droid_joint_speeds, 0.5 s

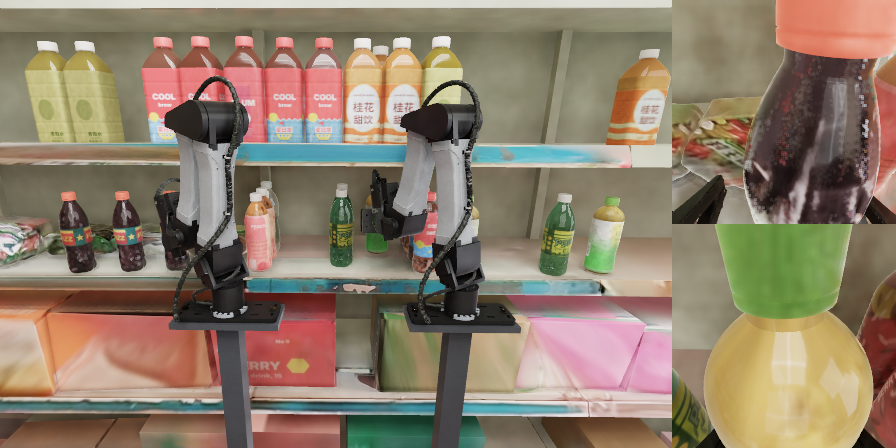R joints 31 99 22 64 30 6, 374 -99 109, 98 2 -20, 2 -100 1, 62. L joints 51 84 5 59 57 15, 270 341 105, 97 -13 -18, -12 -99 3, 85. Camera -654 8 391, 96 1 -28, 1 -100 0

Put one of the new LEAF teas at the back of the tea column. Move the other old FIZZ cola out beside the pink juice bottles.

[0.00, 0.16, -0.03, -0.07, 0.02, 0.02, 0.08, -0.01, 0.03, -0.01, 0.04, -0.01, -0.01, 0.08]
